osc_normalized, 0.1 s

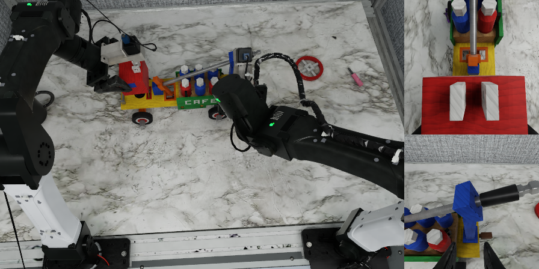R 360 -65 169, 87 2 -50, 2 -100 -1, 30. L 399 197 156, 4 -57 -82, -100 -4 -3, 70. Camera -24 27 790, 38 -1 -93, -5 -100 -1

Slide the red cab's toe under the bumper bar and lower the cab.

[0.000, 0.000, 0.000, 0.000, 0.000, 0.000, 0.31, 0.005, 0.001, -0.018, -0.002, 0.006, -0.004, 0.37]
